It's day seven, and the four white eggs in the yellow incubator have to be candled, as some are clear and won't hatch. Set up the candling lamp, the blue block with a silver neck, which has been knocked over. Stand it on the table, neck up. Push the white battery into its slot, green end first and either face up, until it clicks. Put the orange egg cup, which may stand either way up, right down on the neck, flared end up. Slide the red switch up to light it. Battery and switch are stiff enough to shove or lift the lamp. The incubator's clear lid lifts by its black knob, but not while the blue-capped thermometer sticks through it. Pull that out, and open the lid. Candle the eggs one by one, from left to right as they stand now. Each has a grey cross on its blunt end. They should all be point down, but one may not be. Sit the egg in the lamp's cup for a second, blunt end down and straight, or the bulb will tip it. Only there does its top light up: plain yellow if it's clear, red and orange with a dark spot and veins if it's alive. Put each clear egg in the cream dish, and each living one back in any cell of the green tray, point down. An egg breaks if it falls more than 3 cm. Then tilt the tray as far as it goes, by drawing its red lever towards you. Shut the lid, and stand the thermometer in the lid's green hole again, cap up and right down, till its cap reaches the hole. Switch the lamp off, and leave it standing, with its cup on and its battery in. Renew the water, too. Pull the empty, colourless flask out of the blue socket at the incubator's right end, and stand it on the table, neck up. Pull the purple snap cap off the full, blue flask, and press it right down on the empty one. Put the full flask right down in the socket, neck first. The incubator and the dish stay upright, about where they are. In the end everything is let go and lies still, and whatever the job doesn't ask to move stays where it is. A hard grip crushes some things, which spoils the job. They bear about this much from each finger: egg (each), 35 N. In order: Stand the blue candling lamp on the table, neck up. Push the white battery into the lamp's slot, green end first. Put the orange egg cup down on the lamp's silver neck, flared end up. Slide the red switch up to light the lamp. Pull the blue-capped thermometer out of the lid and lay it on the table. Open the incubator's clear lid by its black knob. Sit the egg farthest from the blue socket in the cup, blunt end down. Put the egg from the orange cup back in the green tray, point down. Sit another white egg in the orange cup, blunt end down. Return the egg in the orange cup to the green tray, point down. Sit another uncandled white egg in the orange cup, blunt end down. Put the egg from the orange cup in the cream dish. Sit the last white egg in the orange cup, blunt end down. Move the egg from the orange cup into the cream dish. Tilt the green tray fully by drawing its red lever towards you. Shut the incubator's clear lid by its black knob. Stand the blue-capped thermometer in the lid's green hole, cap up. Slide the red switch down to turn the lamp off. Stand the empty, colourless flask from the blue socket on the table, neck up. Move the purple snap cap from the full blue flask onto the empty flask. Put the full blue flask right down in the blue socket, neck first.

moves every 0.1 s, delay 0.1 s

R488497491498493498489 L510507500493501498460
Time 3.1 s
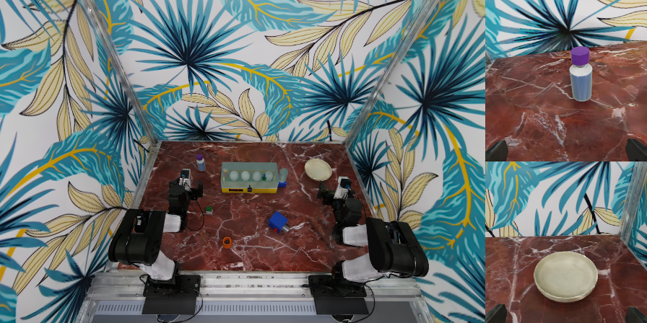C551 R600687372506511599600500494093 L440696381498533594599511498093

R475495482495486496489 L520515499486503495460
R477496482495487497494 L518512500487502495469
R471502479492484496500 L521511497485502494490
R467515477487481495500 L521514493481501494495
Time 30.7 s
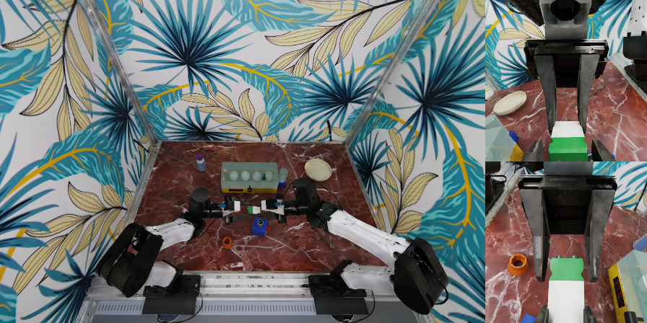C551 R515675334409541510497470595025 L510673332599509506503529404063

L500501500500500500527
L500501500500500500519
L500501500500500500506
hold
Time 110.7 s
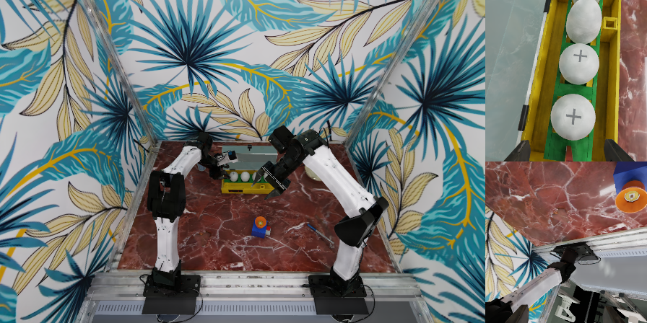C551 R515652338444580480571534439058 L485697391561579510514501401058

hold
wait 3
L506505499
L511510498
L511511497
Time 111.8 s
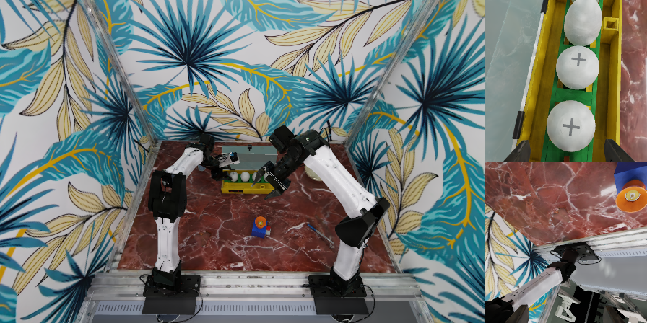C551 R515652338444580480571535439058 L488699390561578510514501401058

L509513499
L509513499
L509515498
L510516498
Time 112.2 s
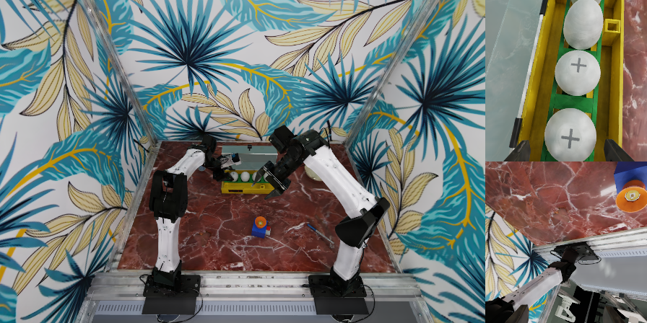C551 R515652338444580480571535439058 L490700390561578510514502401058

L510515499
L508514499
L506512498
L504511498
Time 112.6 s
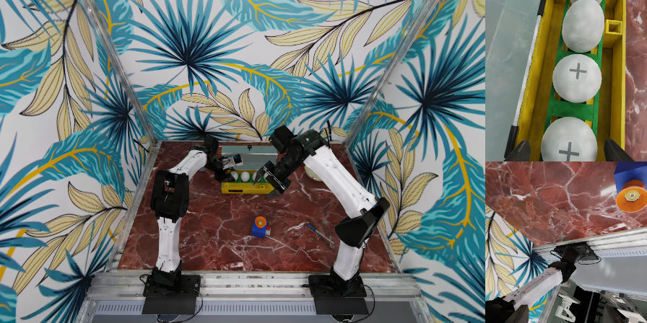C551 R515652338444580480571535439058 L491702390561578510514502401058

L503510498
L504510498
L504510498
L503509498
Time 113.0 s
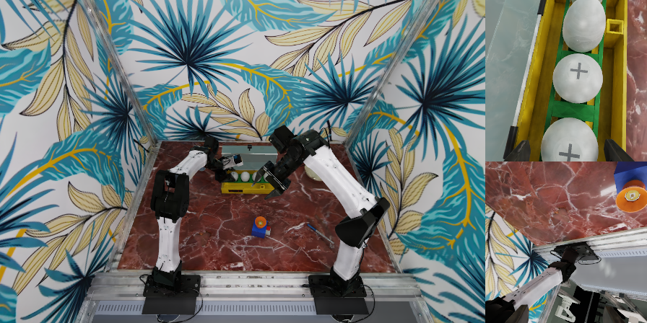C551 R515652338444580480571535439058 L492703390561579510515502401058

L502506498
L500502500
hold
hold
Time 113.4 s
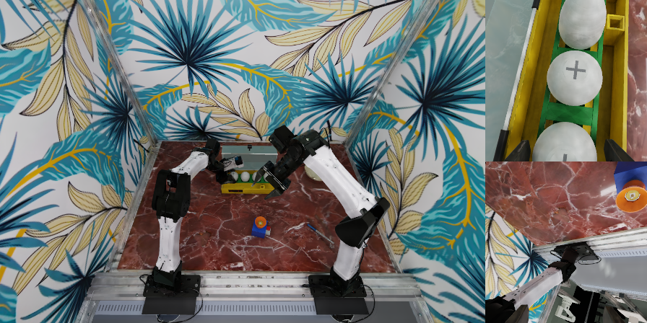C551 R515652338444580480571535439058 L492705390560579509515500401058

hold
L500499500500501500495
L500499500500501500495
L500499500500501500494
L500498500500501499494
L500497501500500499494
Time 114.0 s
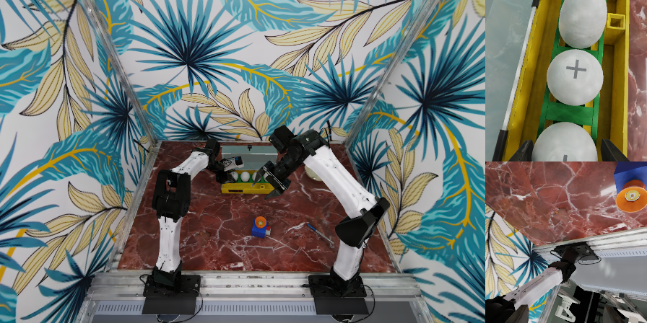C551 R515652338444580480571535439058 L492705390560579509515500401050

L500497501500500499494
L501497500500501499494
L501498500500501499494
L501499499500501500494
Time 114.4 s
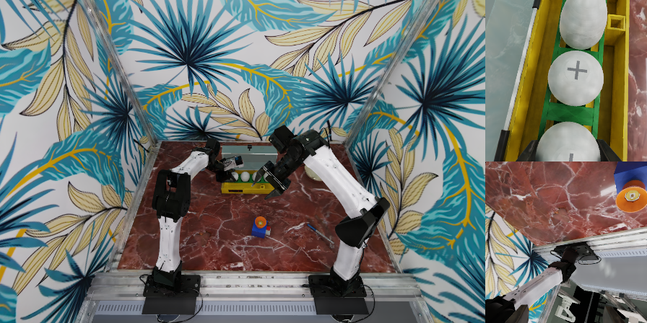C551 R515652338444580480571535439058 L492705390560579509515500401044

L501499499500501499495
L501499499500501499495
L501499500501500499507
hold
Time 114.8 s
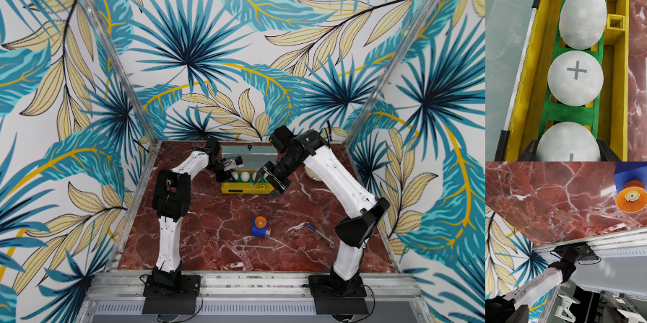C551 R515652338444580480571535439058 L492705390560579509514500401044

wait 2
L500487499
L500475499
L501463499
L501452500
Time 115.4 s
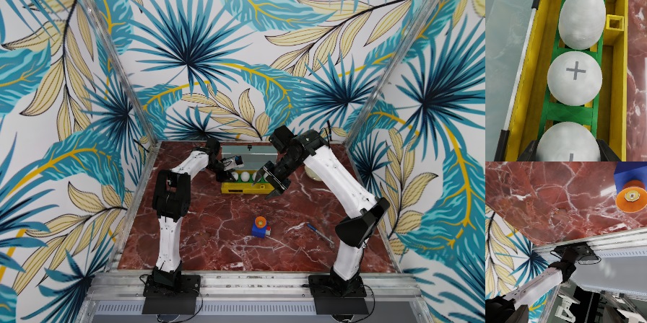C551 R515652338444580480571535439058 L492703390560580508514499401044

L502450494506502497500
L502452487511504495500
L504462479517507493500
L506471478522509490500
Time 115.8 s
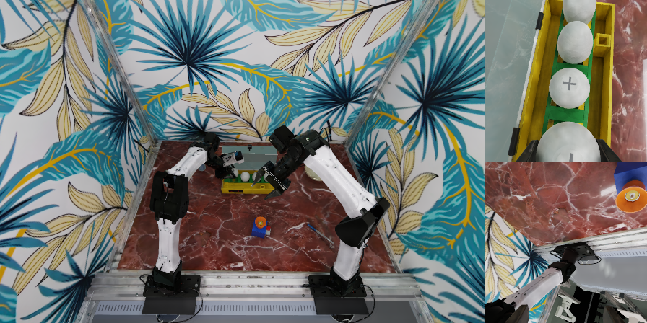C551 R515652338444580480571535439058 L492694386562578510512503401044

L508478482527511489500
L510481487530512488500
L512480490533513488500
L513476492535513488500
